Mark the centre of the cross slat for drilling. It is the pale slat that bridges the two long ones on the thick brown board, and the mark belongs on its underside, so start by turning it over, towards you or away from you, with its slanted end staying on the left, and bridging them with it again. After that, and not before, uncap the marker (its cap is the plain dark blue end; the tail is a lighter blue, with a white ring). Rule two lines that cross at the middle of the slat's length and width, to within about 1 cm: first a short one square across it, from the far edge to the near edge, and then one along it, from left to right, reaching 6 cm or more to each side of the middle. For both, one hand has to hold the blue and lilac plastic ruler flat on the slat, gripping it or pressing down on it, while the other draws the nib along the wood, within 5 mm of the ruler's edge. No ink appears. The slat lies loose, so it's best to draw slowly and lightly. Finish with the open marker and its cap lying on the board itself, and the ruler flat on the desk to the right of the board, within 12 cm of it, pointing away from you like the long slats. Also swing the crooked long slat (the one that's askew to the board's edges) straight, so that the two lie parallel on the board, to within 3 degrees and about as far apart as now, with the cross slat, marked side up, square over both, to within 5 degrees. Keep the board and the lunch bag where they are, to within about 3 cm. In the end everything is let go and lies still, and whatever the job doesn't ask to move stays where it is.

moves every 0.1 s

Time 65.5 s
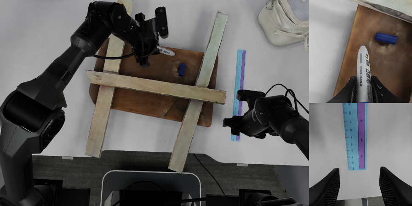C577 R567704273499599490599499487044 L504681330545589506512501401015

R497489510504503501500 L500496500
R497489510505502501500 L500497500
R497490510505502501500 L500498500
R498492508504502501500
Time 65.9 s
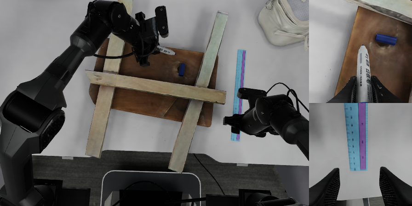C577 R567703275499600492599500486044 L504680330546589506512501401015

R498495505
R499497503
hold
hold
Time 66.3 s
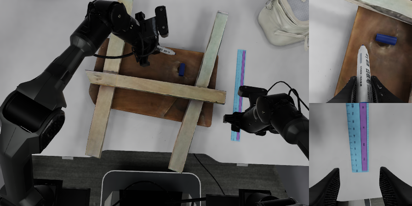C577 R566701276499600494599500485044 L504680330545589506512501401015

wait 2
L500507500499501500508
L500514499
R500489500 L499521499
R500477500 L499529497
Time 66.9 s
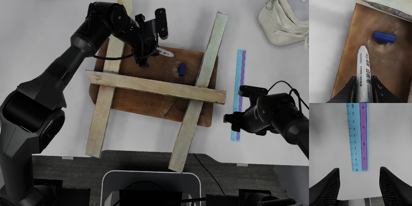C577 R566699276498600494599501485044 L504683329545589505511500401016

R498465500 L496529499
R495460500 L493527500
R473462503502503497513 L492526500
R452466506504506496513 L492525500
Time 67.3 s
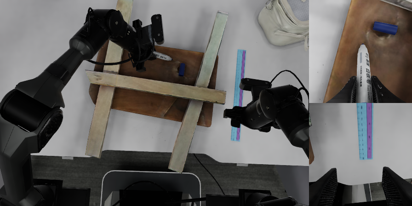C577 R561687278499600496599500484053 L502688328546589504510499401016

R435477503507508496516 L492528500
R431485500508509496510 L492532500
R430500491508510498505 L493532500
R429510486508510499500 L495530501500499501508
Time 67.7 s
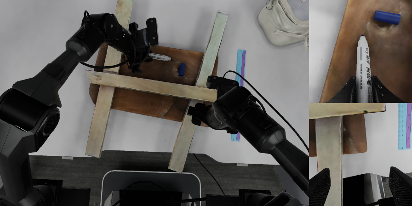C577 R537682277502600504597499475066 L499692328546588505510500400016

R449513488507507500500 L498525501
R467511495506505501500 L499521500
R485507501504502500500 L500516499498500500519
R494505504 L501514499498500500519
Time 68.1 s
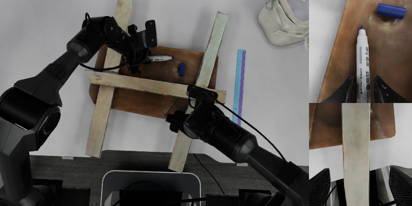C577 R527684274503600508595500469066 L498695329546589505511500401028

R497504504 L501513499499500500511
R498503504 L501510499
R498503504 L500508499
R499503505 L500505499
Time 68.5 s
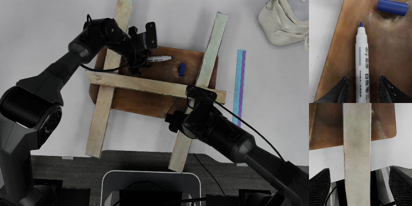C577 R527685274503600509595500469066 L498697329546589505511500401034

R499502504 L500489499
R499502502 L500473500
L492457498499495501500
L483444496499490502500
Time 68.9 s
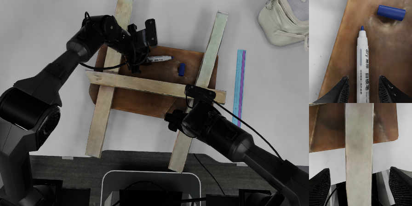C577 R526685275503599510595500470066 L498692328546589505513499401034

L463443489498480504500
L447446483498471506500
L435455474498464506500
L431462470498462506500
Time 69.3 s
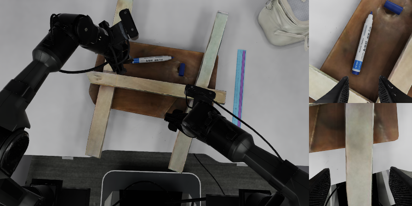C577 R526685275503599510595500470066 L482675322537592515543498410034

L433467466500462504500
L434470465502461503500
L435475461504461501500
L436480459505461500500
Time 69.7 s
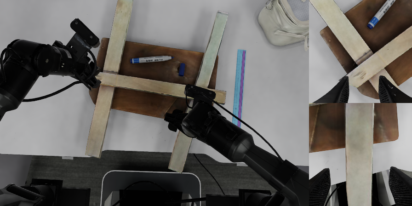C577 R526685275503599510595500470066 L460667310524593529576500435034

L439486456507461499500
L441491455508461498500
L444497453510461497500
L445502453511462496500
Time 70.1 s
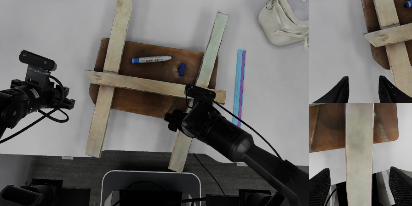C577 R526685275503599510595500470066 L441665294511590542596501473034

L459503465510471496500
L471502477508479497500
L485498491506489499500
L492496498504494500500
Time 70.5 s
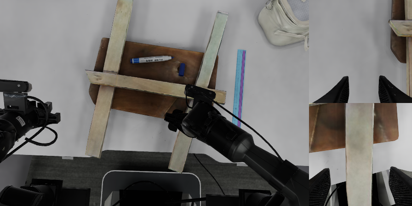C577 R526685275503599510595500470066 L432667286503587549600499495034

L496495502503498501500
L498495502
L498495502
L498495502
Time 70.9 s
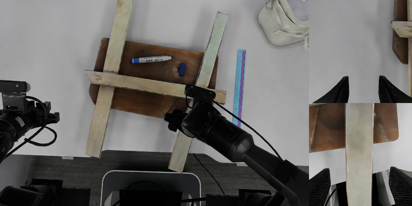C577 R526685275503599510595500470066 L431667286502587549600500496034

L498496502
L499497501
L500498501
hold
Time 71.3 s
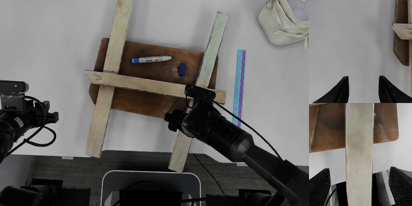C577 R526685275503599510595500470066 L431666287502586551600500497034

hold
hold
R500510500
R500519500
R500530500500500501495
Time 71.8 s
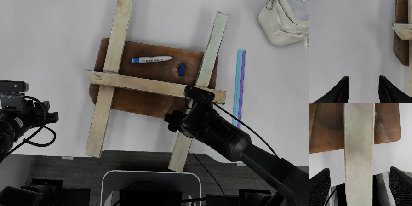C577 R526689275503599509595500470065 L431666287502586551600500497034

R500535500500500501495
R499527501
R499517502
R500506502
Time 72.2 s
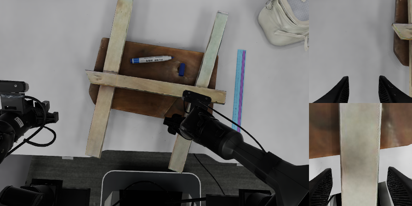C577 R526697274503600509596500470061 L431666287502586551600500497034

R501502501
R501501500500500500495
R501501501500500500495
R501501501500500500492
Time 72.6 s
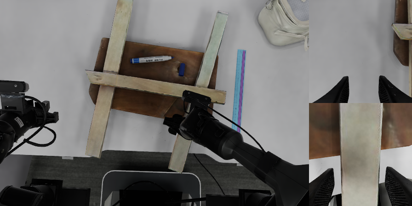C577 R526697275502600510596500470057 L431666287502586551600500497034

R501500501500500500492
R501500500500500500492
R501500500500500500492
R501500500500500500492
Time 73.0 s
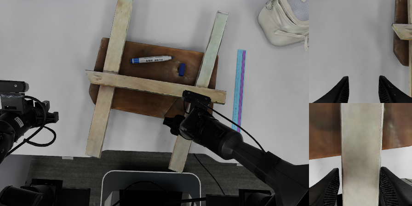C577 R526697275502600510596501470045 L431666287502586551600500497034

R501500500500500500492
R501500500500500499495
R501500500500501500495
R503498499500499500506
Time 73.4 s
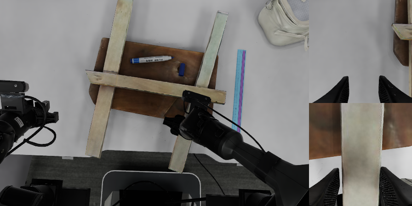C577 R526697275502599510596501470044 L431666287502586551600500497034

R504496499500497500500
R508496498500493499500
R512496498500489500500
R513496498500487500500
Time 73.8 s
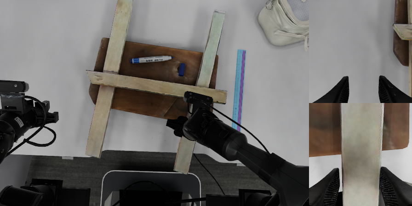C577 R529697274503600509597500477044 L431666287502586551600500497034

R511496499501487501500
R505496499501491501500
R500496500501494502500
R497496501501497502500
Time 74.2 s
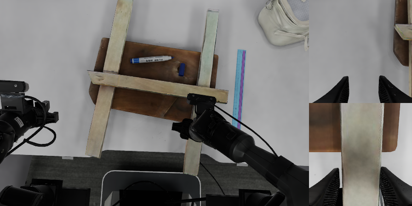C577 R532697273503600509599499485044 L431666287502586551600500497034

R497496501501498502500
R496496501501498502500
R496496501501498502500
R496496501
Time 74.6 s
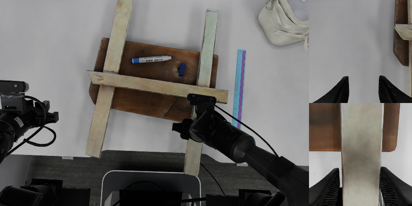C577 R532697273503600509599499485044 L431666287502586551600500497034

R496497502
R497498502
R497498502
R497498502
R498499502
R498499502
R498499501
R498499501
R499499502
R499499502
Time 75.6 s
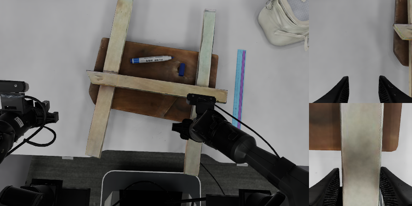C577 R532697273501600509599500486044 L431666287502586551600500497034

hold
hold
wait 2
R500502500500500500490
R500504500
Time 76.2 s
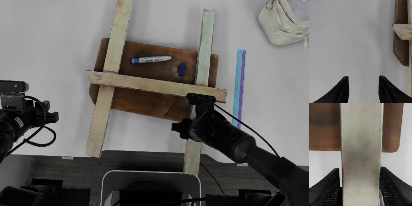C577 R531696273501600510599500487044 L431666287502586551600500497034

R500504500
R501503499
R502504498499501499523
R503504498499501499523
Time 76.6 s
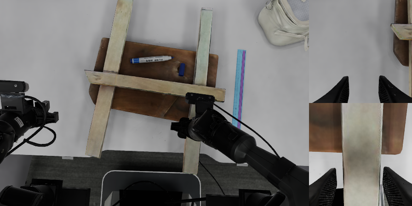C577 R530696274499599511599502488058 L431666287502586551600500497034

R503504498499501499515
R504504496
R504503496
R504503496
R504503497
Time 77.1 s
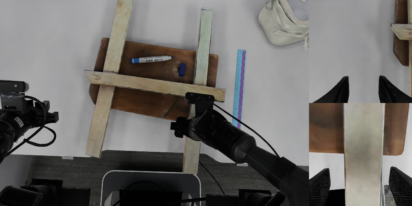C577 R530696274499599511599502488066 L431666287502586551600500497034

R504489497
R503473498
R510459503502500500500
R516450510505499503500
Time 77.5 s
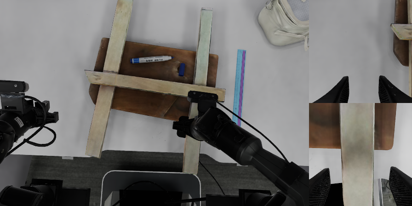C577 R532691274501599511599501487066 L431666287502586551600500497034

R536452518511497505500
R553457524516496505500
R565462521521495503500
R572466517523494499500
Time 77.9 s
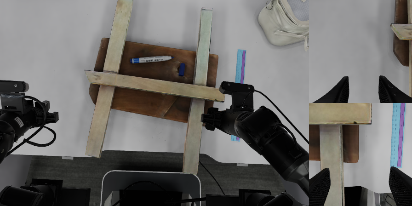C577 R550676280495596527599508489066 L431666287502586551600500497034

R576466510527494494500
R579466503529494489500
R553476500521496491500
R526486501512496494500
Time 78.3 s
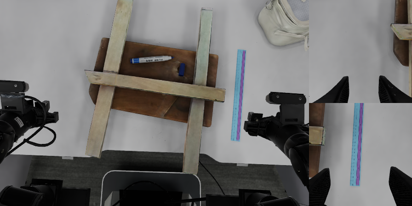C577 R571668280501587549600502495066 L431666287502586551600500497034

R507492503506498498500
R502494504504499499500
R501495503503499500500
R501495503503499500500
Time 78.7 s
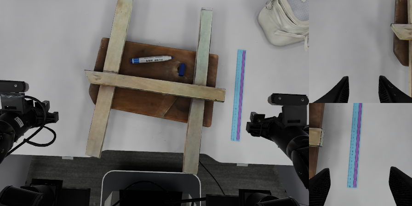C577 R572668280502586551600500496066 L431666287502586551600500497034

R501496503
R499497502
hold
hold
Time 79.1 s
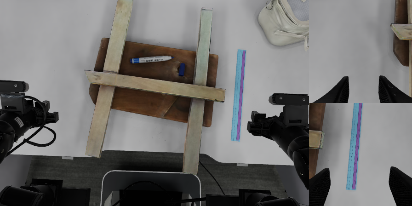C577 R573667280502585552600500497066 L431666287502586551600500497034

hold
hold
hold
hold
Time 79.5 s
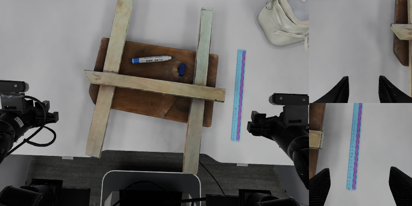C577 R573667280502585552600500497066 L431666287502586551600500497034

hold
hold
hold
hold
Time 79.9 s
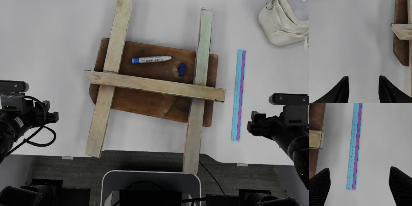C577 R573667280502585552600500497066 L431666287502586551600500497034

hold
hold
hold
hold
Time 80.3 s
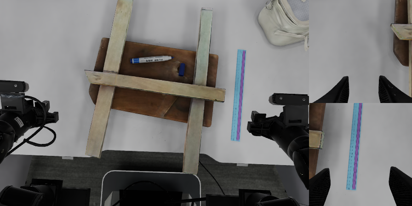C577 R573667280502585552600500497066 L431666287502586551600500497034

done
